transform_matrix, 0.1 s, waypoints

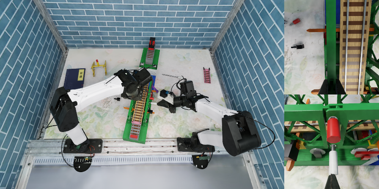R 212 -109 101, 14 82 -55, 98 -19 -2, 0. L 234 36 162, 31 -5 -95, -19 -98 -1, 12. Camera -171 13 890, 49 -3 -87, -1 -100 2
right matrix: 0.121 0.982 0.143 0.212 0.539 -0.186 0.822 -0.109 0.834 -0.022 -0.552 0.101; gripper: 0.000
left matrix: 0.930 -0.190 0.314 0.234 -0.185 -0.982 -0.048 0.036 0.317 -0.014 -0.948 0.162; gripper: 0.012

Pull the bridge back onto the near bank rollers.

right matrix: 0.117 0.981 0.152 0.215 0.554 -0.192 0.810 -0.109 0.824 -0.010 -0.566 0.100
left matrix: 0.930 -0.190 0.313 0.234 -0.185 -0.982 -0.047 0.036 0.317 -0.014 -0.948 0.162; gripper: 0.000
